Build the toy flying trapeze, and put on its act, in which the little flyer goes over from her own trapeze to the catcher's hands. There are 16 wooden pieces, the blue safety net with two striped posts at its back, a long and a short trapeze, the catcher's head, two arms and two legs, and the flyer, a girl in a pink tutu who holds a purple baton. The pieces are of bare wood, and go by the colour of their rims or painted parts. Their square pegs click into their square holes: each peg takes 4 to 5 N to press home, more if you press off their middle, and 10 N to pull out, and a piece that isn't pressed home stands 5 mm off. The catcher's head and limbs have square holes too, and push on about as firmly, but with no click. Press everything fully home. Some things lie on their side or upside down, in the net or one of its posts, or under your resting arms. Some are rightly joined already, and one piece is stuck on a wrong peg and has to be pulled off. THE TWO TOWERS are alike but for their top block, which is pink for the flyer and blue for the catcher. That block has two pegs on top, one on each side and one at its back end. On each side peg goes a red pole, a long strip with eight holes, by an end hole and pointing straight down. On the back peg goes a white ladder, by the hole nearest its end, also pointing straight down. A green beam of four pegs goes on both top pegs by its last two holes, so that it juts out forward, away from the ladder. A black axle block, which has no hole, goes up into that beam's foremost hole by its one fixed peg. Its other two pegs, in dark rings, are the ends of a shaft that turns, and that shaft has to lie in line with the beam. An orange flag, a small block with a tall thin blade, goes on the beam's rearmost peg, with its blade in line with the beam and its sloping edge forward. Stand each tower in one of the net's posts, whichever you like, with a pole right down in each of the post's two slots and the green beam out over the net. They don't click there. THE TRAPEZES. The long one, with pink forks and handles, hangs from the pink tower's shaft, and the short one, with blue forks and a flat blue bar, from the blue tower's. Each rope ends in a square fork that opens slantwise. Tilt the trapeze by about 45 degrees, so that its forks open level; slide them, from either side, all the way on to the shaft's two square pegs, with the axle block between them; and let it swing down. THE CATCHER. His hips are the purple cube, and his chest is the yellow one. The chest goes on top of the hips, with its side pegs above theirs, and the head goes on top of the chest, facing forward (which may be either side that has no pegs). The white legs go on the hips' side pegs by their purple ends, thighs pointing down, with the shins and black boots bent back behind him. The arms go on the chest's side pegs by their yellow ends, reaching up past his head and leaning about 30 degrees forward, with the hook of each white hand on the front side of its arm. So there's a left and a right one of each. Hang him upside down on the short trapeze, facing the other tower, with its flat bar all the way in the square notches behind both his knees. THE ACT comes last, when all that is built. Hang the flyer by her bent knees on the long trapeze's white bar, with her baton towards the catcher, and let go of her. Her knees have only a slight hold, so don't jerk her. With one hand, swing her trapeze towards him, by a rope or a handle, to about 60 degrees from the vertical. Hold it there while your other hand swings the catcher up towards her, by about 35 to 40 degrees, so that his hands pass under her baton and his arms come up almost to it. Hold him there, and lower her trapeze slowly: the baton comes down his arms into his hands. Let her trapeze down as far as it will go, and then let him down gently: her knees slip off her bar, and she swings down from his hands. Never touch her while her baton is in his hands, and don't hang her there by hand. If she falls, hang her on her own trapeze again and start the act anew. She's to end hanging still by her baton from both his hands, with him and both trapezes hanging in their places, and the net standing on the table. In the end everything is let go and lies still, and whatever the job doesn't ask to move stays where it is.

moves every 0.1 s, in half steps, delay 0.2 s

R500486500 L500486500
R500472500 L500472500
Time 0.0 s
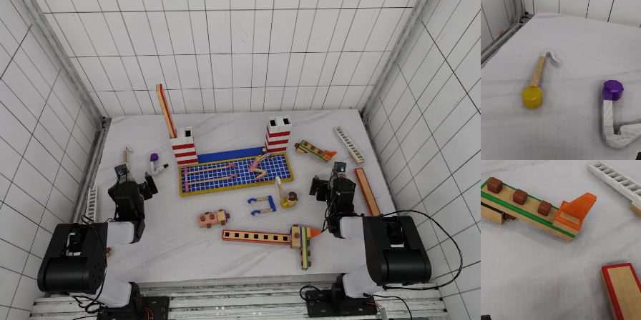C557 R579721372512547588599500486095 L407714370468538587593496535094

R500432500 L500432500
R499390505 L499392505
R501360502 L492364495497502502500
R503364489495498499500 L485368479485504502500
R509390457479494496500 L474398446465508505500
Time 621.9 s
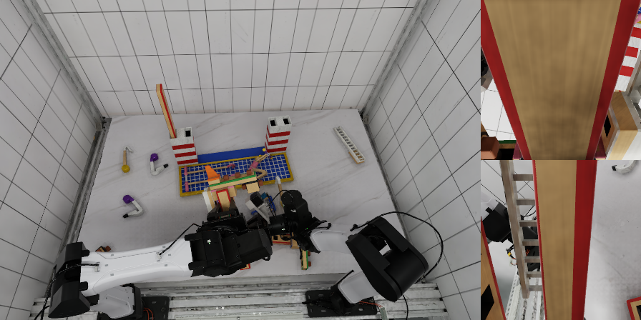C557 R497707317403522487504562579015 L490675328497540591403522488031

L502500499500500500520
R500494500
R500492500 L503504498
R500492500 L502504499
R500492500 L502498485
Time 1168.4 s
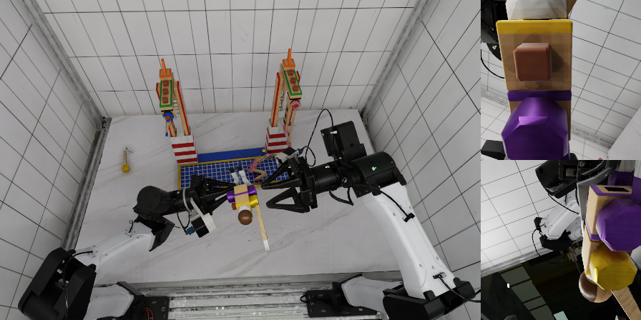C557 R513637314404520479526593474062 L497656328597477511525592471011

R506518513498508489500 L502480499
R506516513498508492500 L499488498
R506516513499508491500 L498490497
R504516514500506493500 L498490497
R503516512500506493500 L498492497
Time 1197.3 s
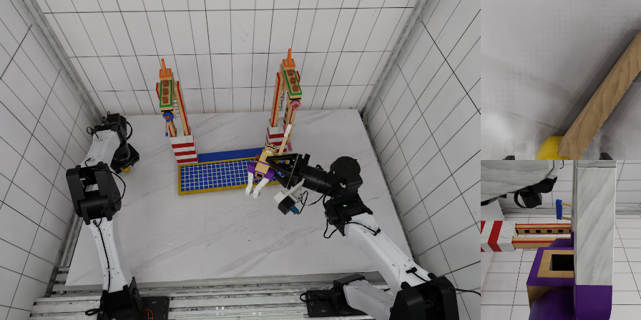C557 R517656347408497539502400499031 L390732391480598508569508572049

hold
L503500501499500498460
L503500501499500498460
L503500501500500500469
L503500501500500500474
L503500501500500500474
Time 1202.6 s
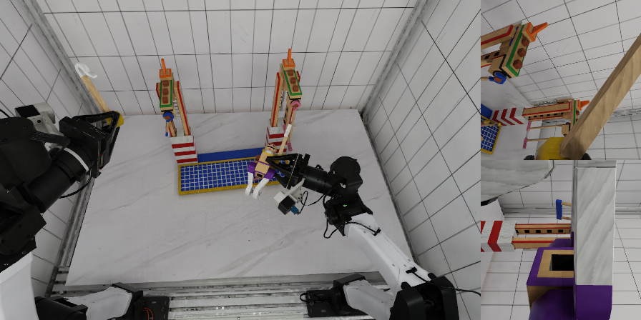C557 R517656347408497539502400499031 L445601333534525591537408511026

L586446438529560475490
L588458444526562477490
L588462449527562479490
L588470453525564480490
L588476456525564480490
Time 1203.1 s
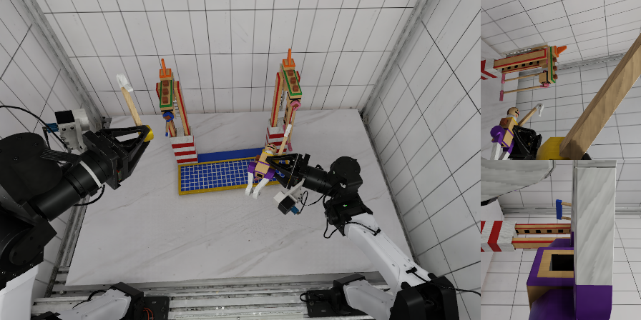C557 R517656347408497539502400499031 L462604328566518573529404497026

L580484463524564481490
L577488465524562481490
L555474464525550483490
L548480471523548484490
L546490479521546485490
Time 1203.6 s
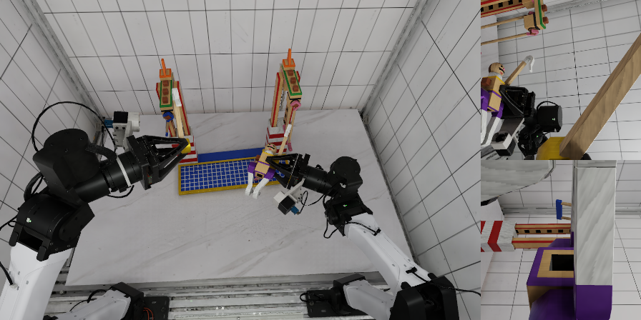C557 R517656347408497539502400499031 L476614329585515551523403492026

L543504486519544486490
L539516495515542486490
L532516499515540486490
L528518499515540486490
L521498492517532485490
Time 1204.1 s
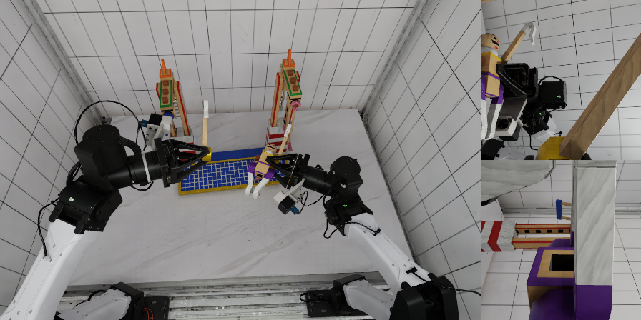C557 R517656347408497539502400499031 L484627333595513528516402491026

L516502492515532486490
L514506496513530487490
L515520505511532487490
L511514503510526489490
L512514504510526489490
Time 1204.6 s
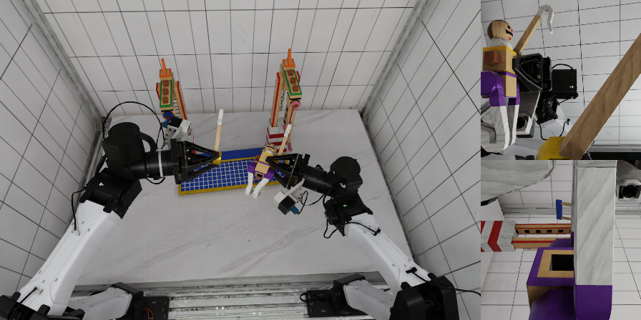C557 R517656347408497539502400499031 L488639338599511513512401494026

L511512507510526489490
L514524515507526489490
L511516510505522490490
L519514512505520490490
L526504515510522489490
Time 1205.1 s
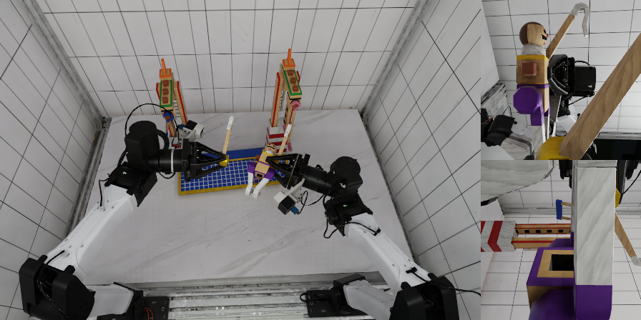C557 R517656347408497539502400499031 L492651345600509502509400500026

L531506521510522489490
L530500515509520492490
L532476506513516490490
L536454497519516489490
L536448494520516487490
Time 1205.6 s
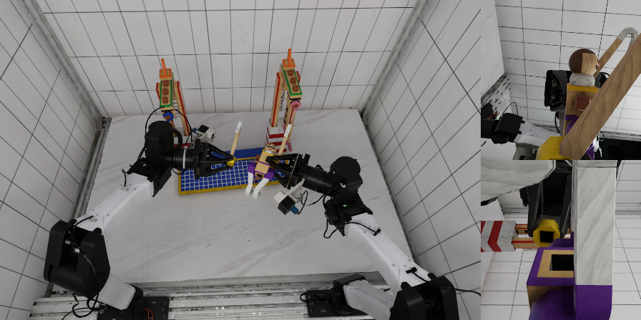C557 R517656347408497539502400499031 L496661352600508496509401506026

L533454496517514490490
L526460496515512491490
L522460494514512492490
L517458490515510493490
L516456488515510493490
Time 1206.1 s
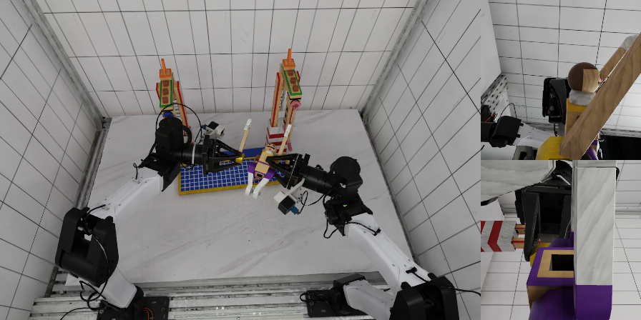C557 R517656347408497539502400499031 L501661354600507493507400505026

L518458487514510492490
L522462489514510492490
L522464489512510493490
L516460488515508493490
L509454488516506492490
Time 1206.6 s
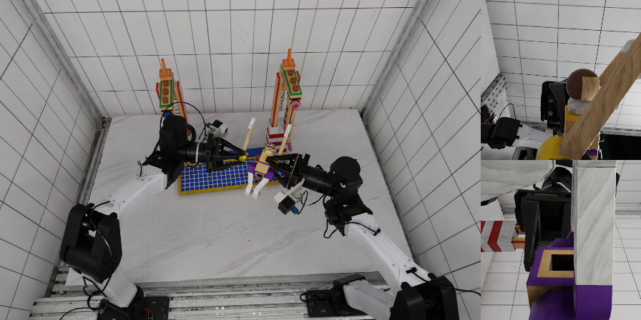C557 R517656347408497539502400499031 L504661355599507491507400505026

L506456487515506493490
L506458487515506493490
L506458487515506493490
L506460487515506493490
L506460487515506493490
L506460487515506493490
L506460487515506493490
L506460487515506493490
L504464488513506494490
L502474487510504494490
